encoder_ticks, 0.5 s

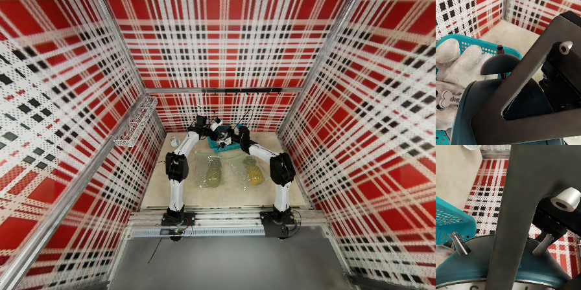R joints 26 116 88 17 -28 -96, 508 25 241, 58 80 -18, 10 14 98, 88. L joints -16 122 116 -36 44 22, 500 35 245, 31 -82 -48, -89 -43 15, 60. Camera -136 66 883, 64 -1 -77, -1 -100 0
2340,3368,3050,2237,1729,954,88,1861,3435,3373,1637,2553,2298,60

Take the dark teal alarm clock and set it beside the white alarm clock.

2335,3342,3018,2246,1719,958,95,1862,3436,3372,1641,2547,2301,19
